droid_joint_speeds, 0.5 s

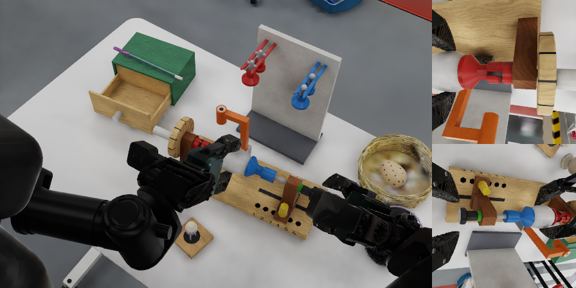R joints -44 -60 60 -85 -3 -15 37, 531 -202 120, 39 64 -67, 81 11 58, 43. L joints -27 8 -68 -96 112 -71 41, 522 -8 92, 80 -3 -60, 60 11 79, 55. Camera 18 -325 967, 47 34 -81, 59 -81 0

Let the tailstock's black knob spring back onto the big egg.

[0.00, -0.10, -0.03, -0.09, -0.05, 0.01, 0.02, 0.54, 0.00, 0.00, 0.00, 0.00, 0.00, 0.00, 0.00, 0.48]
